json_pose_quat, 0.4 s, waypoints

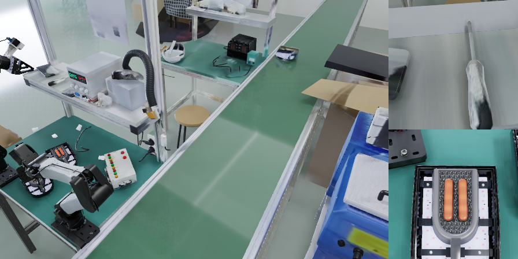R 22 -26 165, 20 76 -62, 97 -26 0, 45. L 287 253 454, 85 -10 -52, -12 -99 0, 47. Camera -316 -1040 1018, 67 43 -60, 54 -84 1
{"right": {"position": [0.022, -0.026, 0.165], "rotation": [0.265, -0.715, -0.548, -0.344], "gripper": 0.045}, "left": {"position": [0.287, 0.253, 0.454], "rotation": [0.028, 0.870, -0.051, 0.489], "gripper": 0.047}}

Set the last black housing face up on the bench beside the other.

{"right": {"position": [0.024, -0.027, 0.168], "rotation": [0.262, -0.719, -0.541, -0.349]}, "left": {"gripper": 0.048}}
